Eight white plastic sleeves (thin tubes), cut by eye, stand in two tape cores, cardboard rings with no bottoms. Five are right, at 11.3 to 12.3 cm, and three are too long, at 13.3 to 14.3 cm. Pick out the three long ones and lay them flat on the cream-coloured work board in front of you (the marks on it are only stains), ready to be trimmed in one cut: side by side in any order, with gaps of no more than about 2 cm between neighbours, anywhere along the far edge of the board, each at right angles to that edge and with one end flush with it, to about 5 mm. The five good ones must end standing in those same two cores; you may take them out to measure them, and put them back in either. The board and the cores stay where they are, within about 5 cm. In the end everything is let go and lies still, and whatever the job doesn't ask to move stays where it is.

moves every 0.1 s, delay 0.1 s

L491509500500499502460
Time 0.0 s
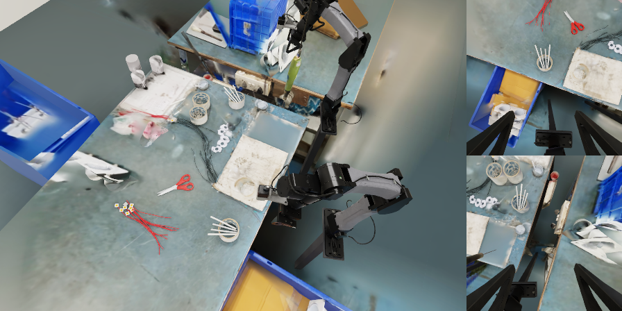C558 R566715544456590506518502598092 L533714335451587504512502599092

L482518500500497505460
L473527499500495509460
L467525499499493515474
L463518499498491520483
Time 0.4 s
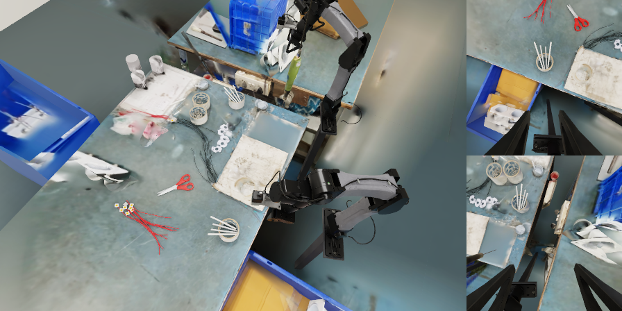C558 R566715544456590506518502598092 L530724336452588504510501599038

L459513497498490525500
L456512495498488527500
L460507494498488525500
L459505495498488526500
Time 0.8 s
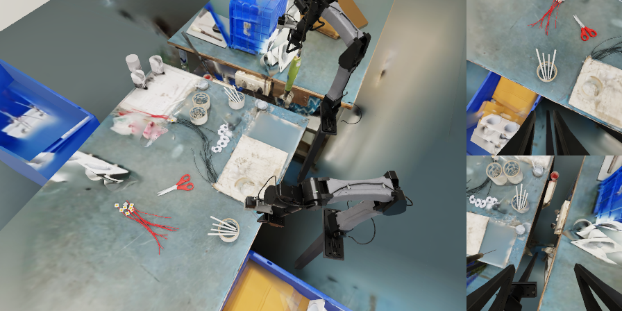C558 R566715544456590506518502598092 L522736336441581500503502600028

L458505495498487528500
L463504495498488526500
L462503494499488526500
L459501493499488527500
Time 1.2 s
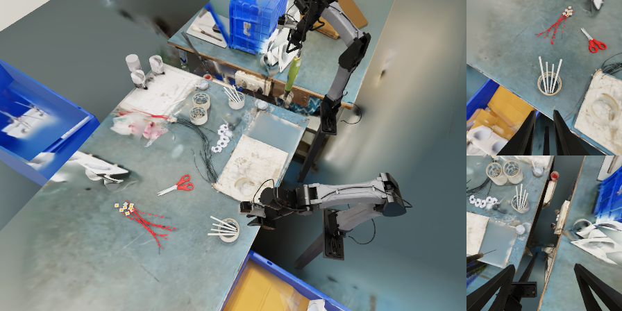C558 R566715544456590506518502598092 L514746336430571493494504600028

L460507494499488526500
L470502495499491520500
L474497496499492518500
L475492495499492518500
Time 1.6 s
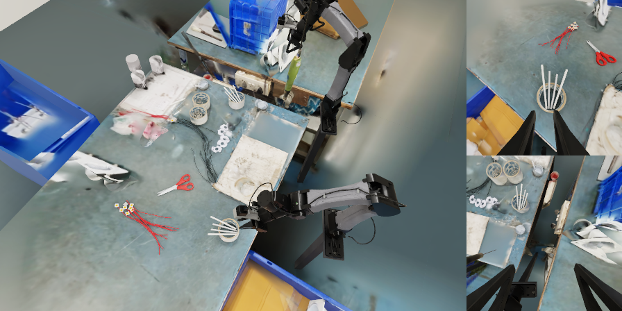C558 R566715544456590506518502598092 L506754336421560487486503599028

L478498496499493515500
L483504496500494511500
L485500496500494511500
L487496497500495510500
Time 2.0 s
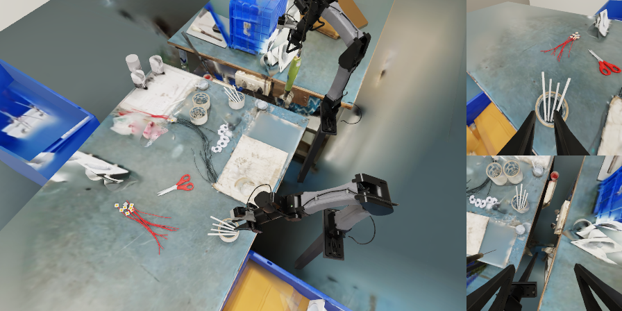C558 R566715544456590506518502598092 L501757335417553484482502598028

L489497497500495509500
L490498497499496508500
L491500497499496508500
L492501498499496507500
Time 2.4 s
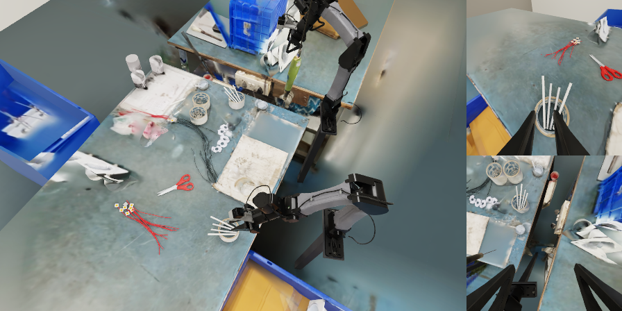C558 R566715544456590506518502598092 L499759335414548482480501598028

L493498498500496506500
L494495498500496506500
L496493497500497505500
L497494497499497504500
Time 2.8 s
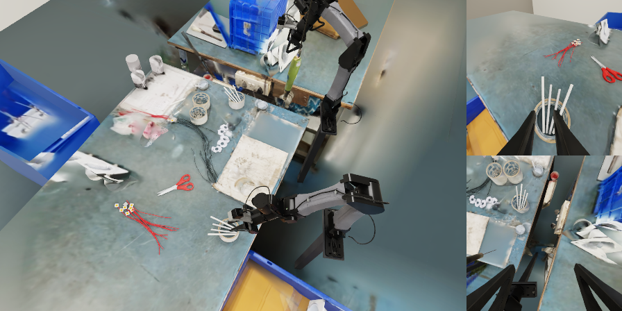C558 R566715544456590506518502598092 L497759335413546481479501598028

L498496498499497503500
L498496498499497503500
L498496498499497503500
L498496497500497503500
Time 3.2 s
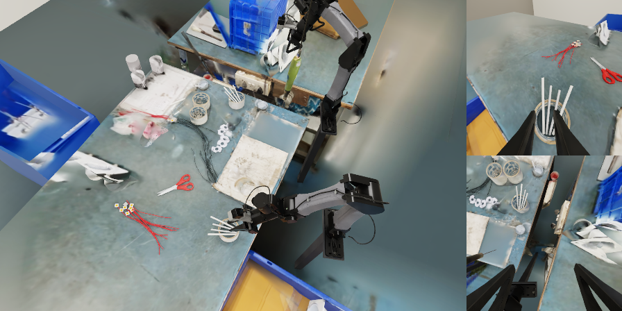C558 R566715544456590506518502598092 L497759335413546481479501598028

L498497497500497503500
L498497497500497503500
L498496498500498503500
L498497497499498503500
L499497498499498502500
L499497498499498502500
L499498497499498502500
L499498497499497502500
L499498497499498502500
L499498497499498502500
L499498497499498502500
L499498497499498502500
L499498497499498502500
L499498498499498502500
L499499498
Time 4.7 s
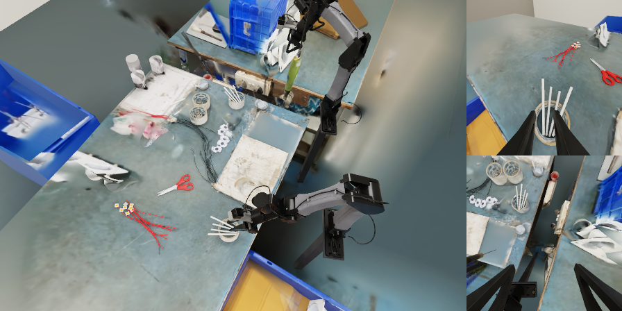C558 R566715544456590506518502598092 L497759335413544480478501598028

hold
hold
hold
hold
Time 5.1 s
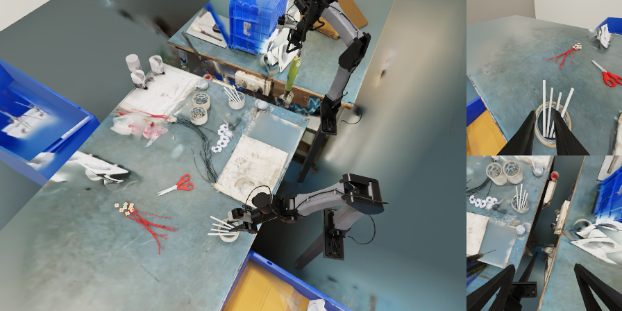C558 R566715544456590506518502598092 L497758334412544479478501597028

L489493495500499502494
L478486490501498505494
L464483487501499506500
L452476486501500509500
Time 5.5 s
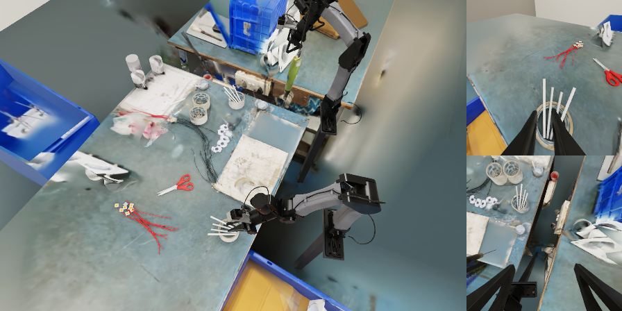C558 R566715544456590506518502598092 L495760334413545478477502597023

L452474488501501510500
L460485493501503508500
L468495497501504506500
L475503498500504504500
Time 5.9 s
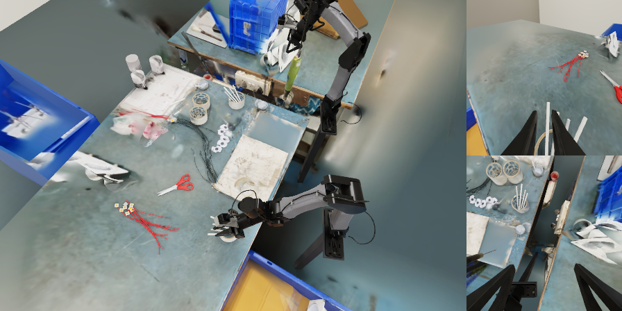C558 R566715544456590506518502598092 L483759329412540475473500596023

L479504498500504503500
L483497499500503503500
L483493499501503504500
L484492499501503504500
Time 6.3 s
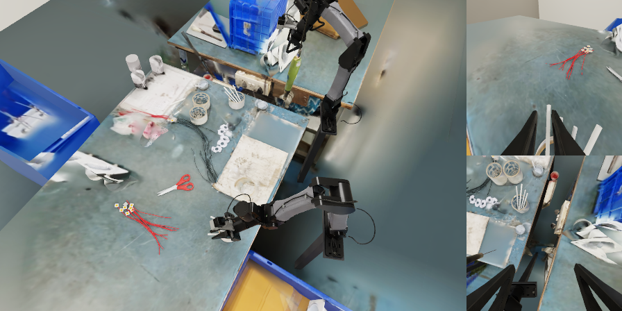C558 R566715544456590506518502598092 L480765329413542476474501596023

L486495499501503503500
L488494499501503502500
L490493501501504502500
L491493502501504501500
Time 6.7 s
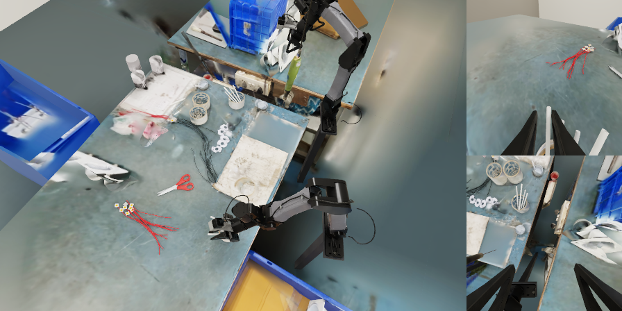C558 R566715544456590506518502598092 L479767328413542476474501596023

L492495503501504500500
L493498504500504499500
L493498504500504499500
L493498503501504499500
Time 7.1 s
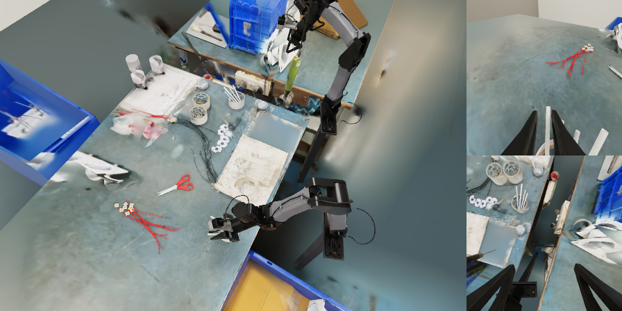C558 R566715544456590506518502598092 L479768329413543476474501597023

L493496503501504499500
L493496503501504499500
L493496503501503499500
L493495503501503499500
L493495503501503499500
L493496503501504499500
L493496503501504499500
L493496503501503499500
L493496503501503499500
L494496503501503499500
L494497503501504499500
L494497503501504499500
L494497503501503499500
L494497503501503499500
L494497503501503499500
L494497503501503499500
L494497503501504499500
L494497503501504499500
L494497503501504499500
L494497503501503499500
L494497503501503499500
